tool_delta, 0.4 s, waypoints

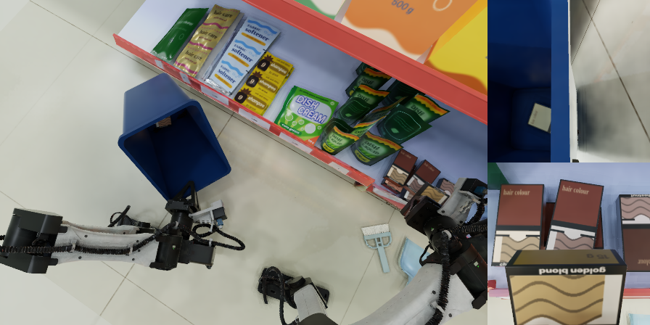R 424 640 47, 29 80 53, 85 3 -53, 44. L -145 747 109, 14 28 95, 16 94 -31, 6. Camera 861, 0 97 23, 100 0 0

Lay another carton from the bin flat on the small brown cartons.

R523577559495468501456 L500500500500500500494
